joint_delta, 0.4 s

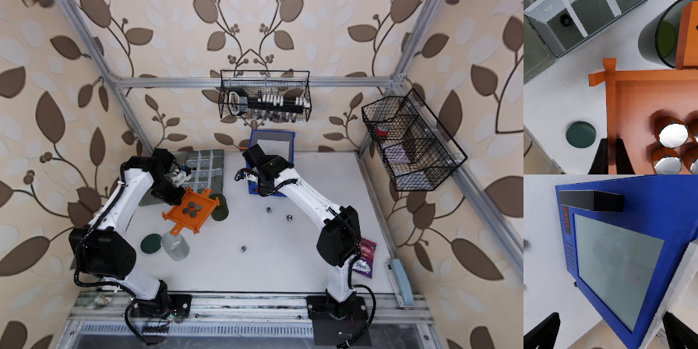R joints 39 110 107 -57 31 -58, 419 -83 221, 66 -13 -74, 75 1 66, 94. L joints -5 94 90 -80 2 19, 315 272 181, 12 -5 -99, -41 -91 0, 7. Camera -127 -61 895, 63 2 -78, 1 -100 -2

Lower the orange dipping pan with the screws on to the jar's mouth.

R522420334762589442500 L580376414492521554493
